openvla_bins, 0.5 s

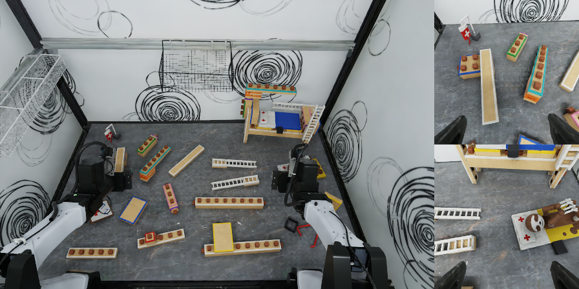R 252 112 908, -1 -19 98, 100 3 2, 90. L -353 99 888, -1 -24 97, 100 3 1, 90. Camera 897, 1 -64 -77

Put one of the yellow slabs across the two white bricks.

127 120 56 58 127 126 255 126 129 62 48 124 124 255
